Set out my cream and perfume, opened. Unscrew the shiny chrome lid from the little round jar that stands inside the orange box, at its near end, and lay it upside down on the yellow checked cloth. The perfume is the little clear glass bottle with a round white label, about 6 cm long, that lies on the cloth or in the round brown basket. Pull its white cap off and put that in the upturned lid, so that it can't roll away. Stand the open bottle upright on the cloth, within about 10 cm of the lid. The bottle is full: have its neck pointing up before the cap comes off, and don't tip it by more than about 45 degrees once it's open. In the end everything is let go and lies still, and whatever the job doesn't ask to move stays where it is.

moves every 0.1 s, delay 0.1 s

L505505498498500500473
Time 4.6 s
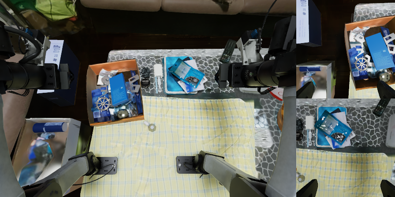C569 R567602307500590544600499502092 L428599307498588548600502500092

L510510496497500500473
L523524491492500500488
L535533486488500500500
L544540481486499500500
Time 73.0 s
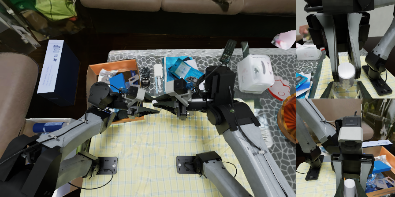C569 R504605286402521506507504600015 L510615286598498482482500402034

R499437479517486514490 L493532499482499507490
R499435478518486514490 L493534499481499507490
R499433477518485515490 L493536499481499507490
R499435477519485515490 L493537499481499507490
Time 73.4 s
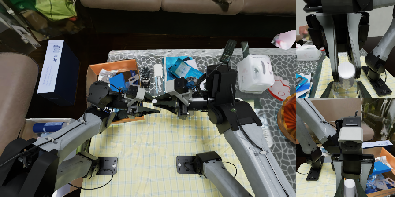C569 R504604286402521505506504600015 L510614285598498482482501402034

R499437477518485514490 L493538499480499508490
R499437477518485514490 L493539499481499508490
R499437477519485515490 L493539499481499507490
R499438477519486515490 L493540499482498507490
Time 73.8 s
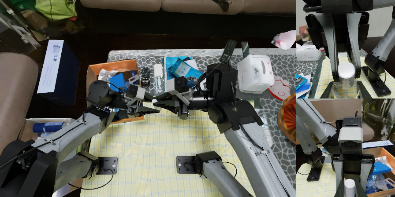C569 R504603286402520505506504600015 L510613286598498482482501402034

R500440477518486514490 L493540498481499507490
R500443475517486513490 L493542496480500508490
R500442475517486513490 L493543496479500508490
R500442475518486514490 L493543497480500508490
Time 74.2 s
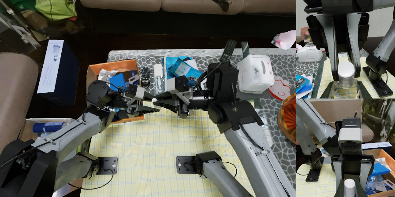C569 R504602287402520505506503600015 L510613286598497483483501402034

R500442475518486514490 L493543497480500508490
R500447477516487512490 L493541497481500507490
R500453478515488511490 L494541496482500507490
R500459481514489510490 L494538497484500505490
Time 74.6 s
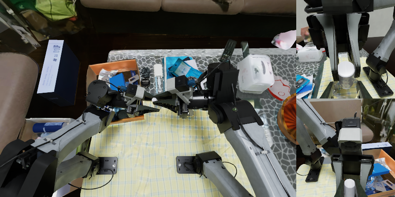C569 R504602287402520505506503600015 L510613286598497482482502402034

R500464485513491509490 L494534499487498504490
R500467486512492508490 L494537498484499505490
R500469486510492507490 L494537495483500505490
R500462483511490509490 L494540493481502506490
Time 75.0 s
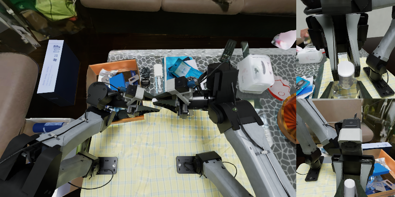C569 R504603286402520505506502600015 L510613286598495481482504402034

R499454481513488511490 L494541492479503508490
R498445479515487512490 L493541491478503509490
R498438476517485514490 L493541490478503509490
R497431474519484516490 L493543489477503509490
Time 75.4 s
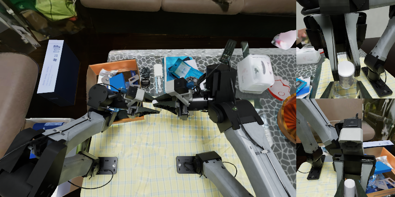C569 R504604286402522504505504600015 L510614285598495479479503402033

R497426471520482517490 L493545488476504509490
R497424470520482517490 L493545489476504510490
R498423469521482518490 L493546488475505511490
R499436471518484516490 L491542492478502509490
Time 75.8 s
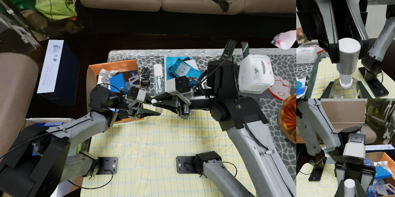C569 R503590282401512496495492600015 L510622282597498476476486404033

R501469483508491508490 L493518496491500503490
R500486495503496504490 L494514497492500503490
R500489498503498502490 L494515498492499504490
R500492499 L494514498493499503490
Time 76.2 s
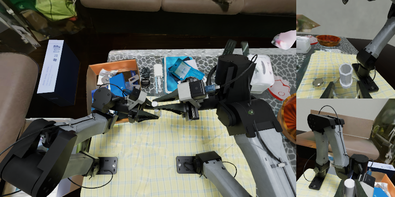C569 R503585278401506490489485598015 L510623282597498475475483405033

R500493499 L494511498496499502490
R500493500 L494510498497499501490
R500493500 L494511498496499502490
R500493500 L494512498495499502490
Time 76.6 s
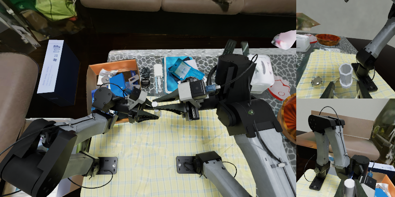C569 R503584278401506490489485598015 L510623282597498475475483405033

R500493500 L494513499495499502490
R500493500 L494512499495499502490
R500493500 L494513499494499503490
R500494500 L494513499494499503490
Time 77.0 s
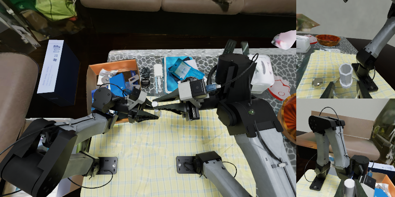C569 R503584278401506490489485598015 L510623282597498475475483405033

R500497500 L494512499495499502490
L494510498497499501490
L495511498496499502490
L495513499494499503490
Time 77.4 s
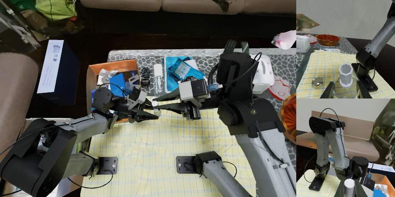C569 R503583277401506489489484598015 L510623282597498475475483405033

L495512499495499502490
L495510498497499501490
L495511498496499502490
L495513499494499503490
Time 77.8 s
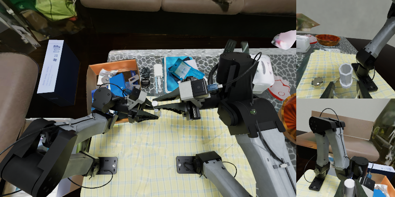C569 R503583278401506489489484598015 L510623282597498475475483405033

L495512499495499502490
L495510498497499501490
L495511498496499502490
L495513499495499503490
